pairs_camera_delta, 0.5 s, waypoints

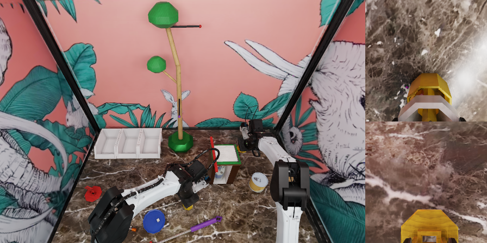R 335 136 1006, -5 26 96, 99 -10 7, 29. L 26 341 800, 14 63 77, 51 62 -60, 45. Camera 882, -1 -70 -71

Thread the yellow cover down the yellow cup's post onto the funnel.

R: grip=-29 | L: position x=-2 y=+22 z=+19 rotation rx=-1.2 ry=-1.0 rz=+1.0 grip=-45
